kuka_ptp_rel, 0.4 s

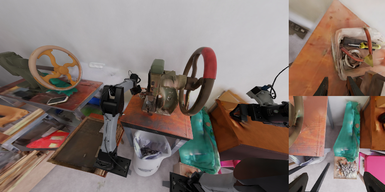R joints -40 90 110 -88 -19 -38, 281 -383 319, 48 3 -88, 3 -100 -1, 92. L joints 1 129 107 -35 4 -31, 567 224 98, 54 -6 -84, 43 -84 33, 31. Camera -26 18 644, 70 17 -69, 23 -97 0

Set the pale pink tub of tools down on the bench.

L: PTP_REL {A1 -0.07, A2 0.08, A3 0.03, A4 0.08, A5 -0.03, A6 -0.04}
L: GRIP(30.5)
